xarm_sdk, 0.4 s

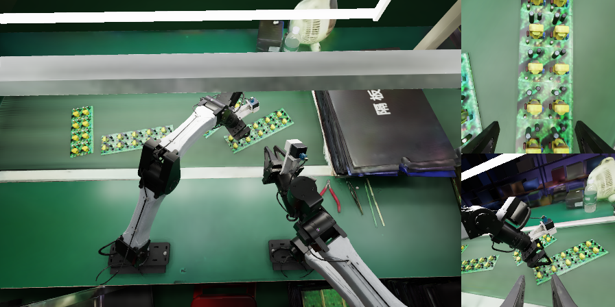R 267 -162 257, 95 25 -18, 20 -94 -29, 29. L 455 -92 67, 19 -45 -87, -88 -48 6, 81. Camera 0 -38 859, 40 -1 -92, -2 -100 0
right.set_servo_cartesian([267.4, -162.2, 256.8, -121.9, -70.2, -44.7])
right.set_gripper_position(262)
left.set_servo_cartesian([455.1, -91.5, 66.9, 176.3, -29.0, -59.5])
left.set_gripper_position(730)

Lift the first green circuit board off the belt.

right.set_servo_cartesian([267.4, -162.2, 256.8, -121.9, -70.3, -44.6])
right.set_gripper_position(271)
left.set_servo_cartesian([458.0, -111.5, 79.4, 179.1, -33.4, -62.1])
left.set_gripper_position(737)
